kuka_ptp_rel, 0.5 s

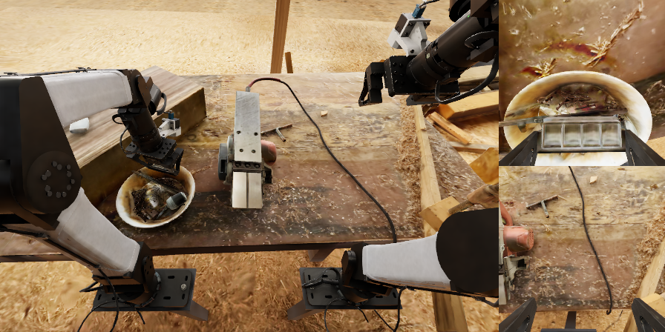R joints -13 76 98 -83 -6 -12, 276 -275 318, 49 0 -87, 0 -100 0, 95. L joints 2 92 68 -66 1 19, 278 234 102, -1 -1 -100, -30 -95 1, 81. Camera -85 1 561, 63 -1 -78, -1 -100 1

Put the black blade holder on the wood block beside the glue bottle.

L: PTP_REL {A1 0.02, A2 -0.09, A3 0.14, A4 -0.04, A5 0.05, A6 0.01}
L: GRIP(40.1)
